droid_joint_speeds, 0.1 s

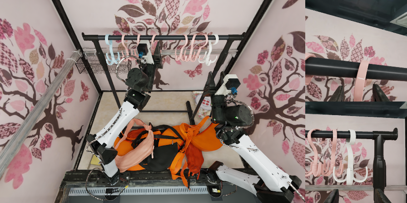R joints 35 59 68 24 31 -20, 290 -211 577, 88 -3 48, -4 -100 1, 43. L joints -40 100 117 19 -22 7, 401 49 650, 81 -19 55, -31 -94 13, 39. Camera -116 62 906, 63 -1 -78, -2 -100 0

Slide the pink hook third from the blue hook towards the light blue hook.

[0.00, 0.00, 0.00, 0.00, 0.00, 0.00, 0.54, 0.00, 0.01, 0.01, -0.01, 0.00, 0.00, 0.57]
